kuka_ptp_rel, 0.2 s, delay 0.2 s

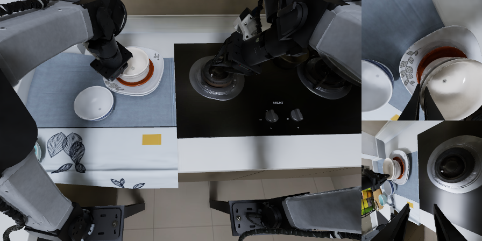R joints 7 95 79 -49 -27 19, 379 -130 168, 32 49 -81, -2 -85 -52, 46. L joints -13 116 93 -55 -8 -62, 428 176 79, 23 10 -97, 75 -65 11, 9. Camera 61 -1 543, 39 -3 -92, -4 -100 2

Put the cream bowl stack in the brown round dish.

R: GRIP(46.4)
L: PTP_REL {A1 0.19, A2 0.02, A3 -0.01, A4 -0.08, A5 0.24, A6 -0.13}
L: GRIP(0.0)
